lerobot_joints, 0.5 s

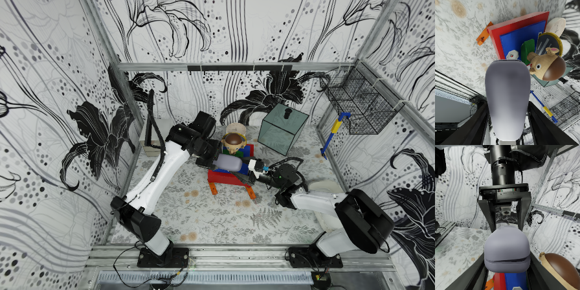R joints 38 86 35 63 -35 -11, 267 18 283, 30 94 17, 89 -34 32, 54. L joints -30 92 106 -78 16 -101, 286 86 295, 25 -42 -87, 87 -30 40, 56. Camera -137 80 901, 63 1 -77, 0 -100 -1
{"right_j1.pos": 37.9, "right_j2.pos": 86.2, "right_j3.pos": 34.8, "right_j4.pos": 63.3, "right_j5.pos": -34.5, "right_j6.pos": -11.3, "right_grip.pos": 57, "left_j1.pos": -30.2, "left_j2.pos": 91.9, "left_j3.pos": 105.7, "left_j4.pos": -77.7, "left_j5.pos": 15.8, "left_j6.pos": -101.3, "left_grip.pos": 58}

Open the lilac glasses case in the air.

{"right_j1.pos": 38.0, "right_j2.pos": 86.5, "right_j3.pos": 34.1, "right_j4.pos": 65.5, "right_j5.pos": -33.5, "right_j6.pos": -10.4, "right_grip.pos": 40, "left_j1.pos": -30.8, "left_j2.pos": 88.7, "left_j3.pos": 101.9, "left_j4.pos": -73.0, "left_j5.pos": 14.2, "left_j6.pos": -102.2, "left_grip.pos": 42}
